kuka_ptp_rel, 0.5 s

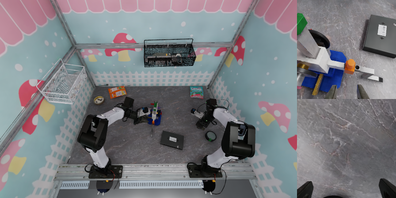R joints -10 92 58 -44 -1 -59, 309 -359 51, 20 -2 -98, 73 -66 16, 92. L joints -20 101 62 -24 51 56, 311 54 100, 0 -83 -56, -100 -1 2, 28. Camera -125 46 876, 63 -1 -78, -1 -100 0

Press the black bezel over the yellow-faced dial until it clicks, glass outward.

R: PTP_REL {A1 -1.17, A2 -1.14, A3 0.44, A4 -9.07, A5 8.06, A6 -7.40}
R: GRIP(93.6)
L: GRIP(28.4)
